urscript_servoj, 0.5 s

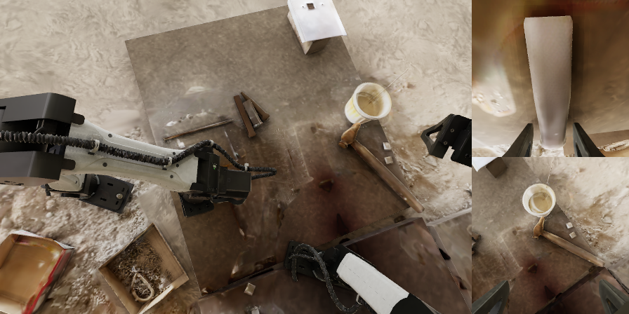R joints -13 77 99 -85 -6 -11, 271 -364 305, 46 0 -89, -1 -100 0, 93. L joints -74 101 60 -55 9 -19, 47 57 18, -18 7 -98, -80 -59 10, 40. Camera 7 3 701, 27 -3 -96, 31 -94 11
servoj([-0.2312, 1.3445, 1.7246, -1.4824, -0.1062, -0.1980]) # right
rq_move(3) # right
servoj([-1.3001, 1.7713, 1.0440, -0.9673, 0.1519, -0.3397]) # left
rq_move(147) # left

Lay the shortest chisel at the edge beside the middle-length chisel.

rq_move(0) # right
servoj([-1.2674, 1.4945, 0.9963, -0.9221, 0.0778, -0.5888]) # left
rq_move(144) # left
